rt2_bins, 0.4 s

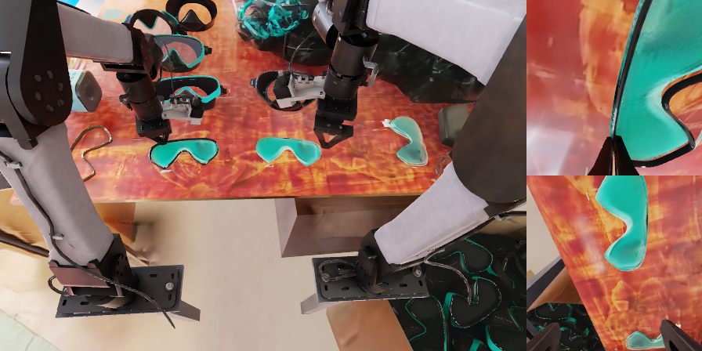R 272 -167 140, 0 0 -100, 97 -25 0, 91. L 341 203 18, -3 -2 -100, -97 -25 4, 4. Camera -85 -3 555, 51 -6 -86, -6 -100 3

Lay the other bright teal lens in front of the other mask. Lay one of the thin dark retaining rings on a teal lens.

0 127 128 128 128 128 129 1 129 129 128 128 129 128 208
